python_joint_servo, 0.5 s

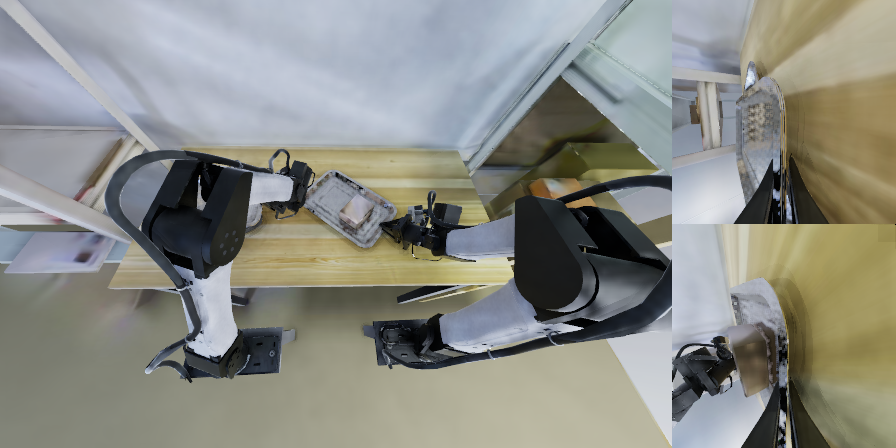R joints -14 103 29 19 -48 44, 333 -184 16, 56 63 -54, -36 -40 -84, 7. L joints -19 127 77 -27 -57 5, 446 227 33, 40 76 -52, -6 -54 -84, 11. Camera 56 3 567, 47 -5 -88, -5 -100 3
right.servo_j([-0.250, 1.802, 0.506, 0.326, -0.844, 0.760])
right.gripper.move(0.007)
left.servo_j([-0.327, 2.215, 1.347, -0.467, -1.000, 0.085])
left.gripper.move(0.011)

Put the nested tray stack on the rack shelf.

right.gripper.move(0.000)
left.servo_j([-0.338, 2.081, 1.498, -0.740, -1.071, 0.073])
left.gripper.move(0.000)
